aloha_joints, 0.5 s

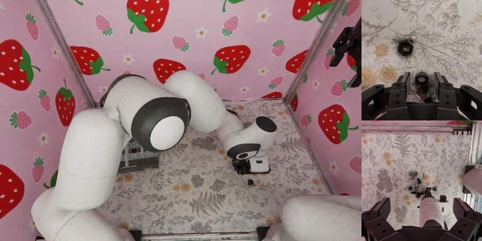R joints -4 -38 -6 -122 -4 84 35, 321 -385 519, 0 0 -100, -100 -1 0, 85. L joints -37 35 -24 -116 24 146 58, 283 -217 32, -1 0 -100, 0 100 0, 33. Camera -114 53 866, 64 0 -77, -2 -100 -2
[-0.650, 0.614, -0.413, -2.023, 0.418, 2.551, 1.010, 0.39, -0.069, -0.670, -0.108, -2.131, -0.070, 1.464, 0.610, 1.00]

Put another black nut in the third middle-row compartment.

[-0.661, 0.636, -0.398, -2.015, 0.430, 2.566, 1.005, 0.00, -0.069, -0.670, -0.108, -2.131, -0.070, 1.464, 0.610, 1.00]
